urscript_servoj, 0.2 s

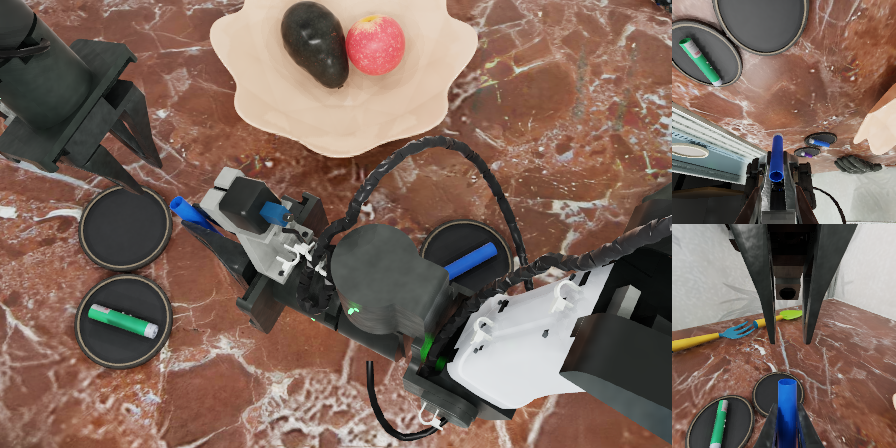R joints 61 112 36 68 0 -1, 231 118 116, 48 87 -13, 88 -48 0, 14. L joints -13 99 83 -82 28 -73, 257 160 159, -24 -44 -87, 88 -47 -1, 23. Camera 4 2 718, 35 1 -94, 1 -100 -1
servoj([1.0665, 1.9611, 0.6328, 1.1892, 0.0036, -0.0128]) # right
rq_move(218) # right
servoj([-0.2316, 1.7291, 1.4417, -1.4320, 0.4944, -1.2681]) # left
rq_move(192) # left

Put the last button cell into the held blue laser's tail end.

rq_move(237) # right
servoj([-0.2010, 1.7467, 1.4772, -1.4818, 0.4870, -1.2191]) # left
rq_move(190) # left
